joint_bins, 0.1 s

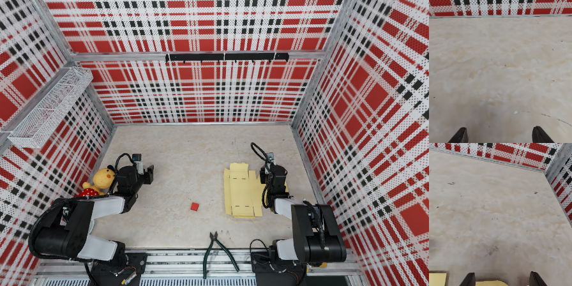R joints 0 81 22 34 10 -11, 372 -331 101, 90 -17 -40, -7 -97 24, 47. L joints -8 84 23 36 -4 -2, 381 264 89, 91 -6 -42, -6 -100 0, 55. Camera -120 -68 875, 64 0 -77, -1 -100 -1

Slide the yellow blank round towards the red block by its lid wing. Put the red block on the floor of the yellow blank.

128 112 138 88 127 98 97 113 126 143 94 126 116 147
